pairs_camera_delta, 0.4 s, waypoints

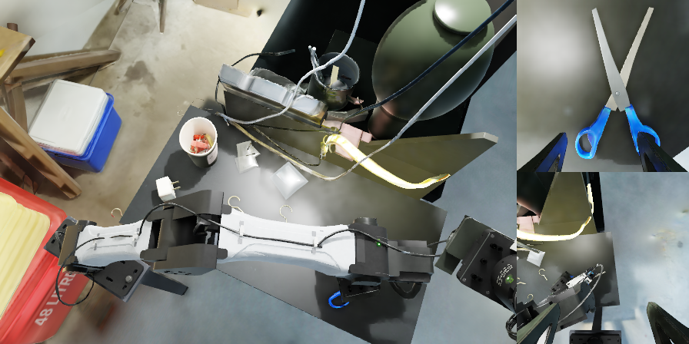R 291 107 482, 22 -7 97, 87 47 -16, 92. L 179 189 755, 13 30 95, 21 93 -32, 72. Camera 807, 0 -35 -93

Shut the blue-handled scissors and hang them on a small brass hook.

L: position x=+8 y=+7 z=-6 rotation rx=-0.9 ry=+1.5 rz=+0.0 grip=-1
